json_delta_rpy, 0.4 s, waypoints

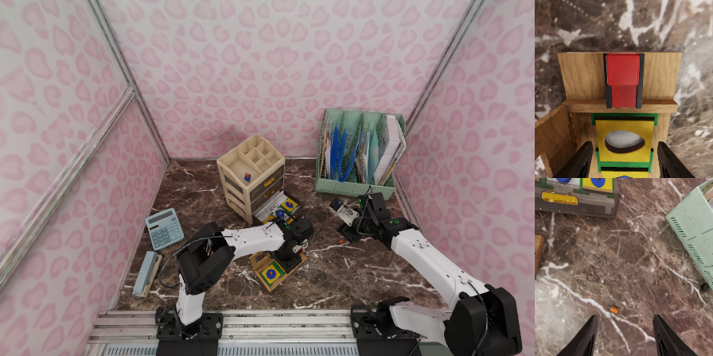R 293 -213 131, 51 25 -83, 69 -69 22, 56. L 197 0 37, 4 -7 -100, -78 -63 1, 61. Camera -117 55 887, 64 1 -77, 0 -100 -1

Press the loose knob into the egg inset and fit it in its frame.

{"right": {"position": {"x": -17.5, "y": -31.0, "z": -16.3}, "rotation": {"roll": -8.5, "pitch": 8.9, "yaw": 19.1}, "grip": 0.41}, "left": {"position": {"x": -7.7, "y": 0.3, "z": 57.8}, "rotation": {"roll": -2.3, "pitch": -0.7, "yaw": 0.1}}}
